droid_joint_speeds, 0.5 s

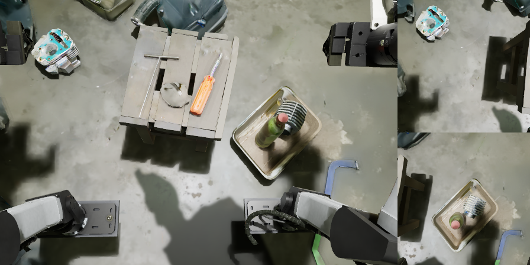R joints -13 77 99 -83 -5 -11, 277 -308 572, 49 -2 -87, -2 -100 2, 93. L joints 13 77 99 -83 7 12, 281 303 571, 49 -1 -87, -1 -100 1, 93. Camera -13 -9 1036, 28 -4 -96, -2 -100 4

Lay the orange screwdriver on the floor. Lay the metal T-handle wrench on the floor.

[0.46, 0.01, -0.17, 0.08, 0.23, 0.56, 0.45, -0.41, 0.07, -0.13, 0.09, -0.16, -0.26, 0.70]
